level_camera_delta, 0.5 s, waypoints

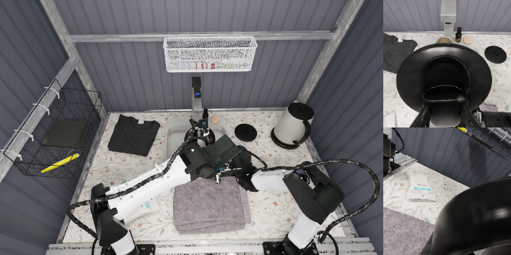R 16 741 387, -99 14 -2, -8 -43 90, 19. L 29 602 416, -6 60 80, 100 2 6, 38. Camera 888, -1 77 64, 100 1 0

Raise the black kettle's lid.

R503505508496505498481 L505499476506503499497
